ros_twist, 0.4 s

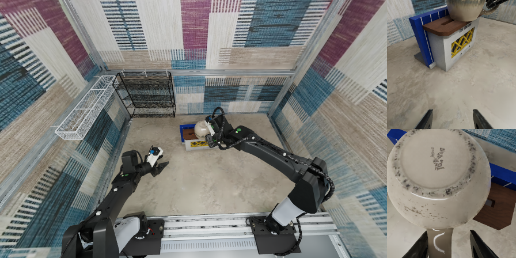R 378 -42 200, 57 25 -78, 42 -91 2, 47. L 291 215 131, 59 -67 -45, -75 -66 -1, 51. Camera -46 56 799, 63 -1 -77, -3 -100 -1

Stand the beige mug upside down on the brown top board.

right_twist: {linear: {x: -0.060, y: -0.029, z: 0.059}, angular: {x: 0.00, y: 0.00, z: 0.00}}
right_gripper: {position: 0.048}
left_twist: {linear: {x: 0.000, y: 0.000, z: 0.000}, angular: {x: 0.00, y: 0.00, z: 0.00}}
left_gripper: {position: 0.051}
